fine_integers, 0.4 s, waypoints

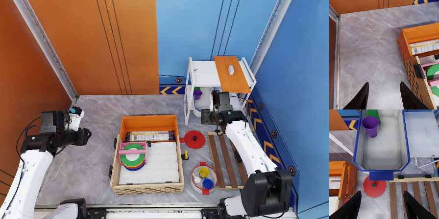R 388 -270 230, 66 0 -75, -1 -100 -1, 72. L 289 305 239, 64 -10 -76, -17 -99 -1, 52. Camera -140 -52 891, 65 0 -76, -1 -100 -1
38793,-27017,23047,-29311,237,-11141,7153,28853,30538,23926,28926,-2552,10633,5224

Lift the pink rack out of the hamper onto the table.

36606,-26803,23307,-29230,120,-11242,7156,27235,23961,21706,26628,-8766,9320,4310
